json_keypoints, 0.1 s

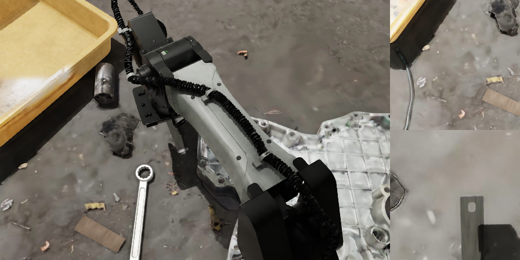R 472 53 90, 31 13 -94, 37 -93 0, 43. L 274 271 312, 48 -1 -87, -2 -100 0, 94. Camera 98 -18 699, 48 2 -88, 3 -100 0
{"right": {"points": [434.0, 37.5, 203.1, 460.0, 82.1, 90.3, 483.2, 23.5, 90.0]}, "left": {"points": [216.2, 272.5, 416.7, 273.2, 214.0, 311.9, 275.5, 328.0, 311.5]}}

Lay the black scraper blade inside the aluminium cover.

{"right": {"points": [448.9, 37.3, 167.5, 465.0, 76.2, 50.9, 485.8, 16.9, 50.9]}, "left": {"points": [216.1, 272.5, 416.8, 273.1, 213.9, 312.1, 275.4, 327.9, 311.6]}}
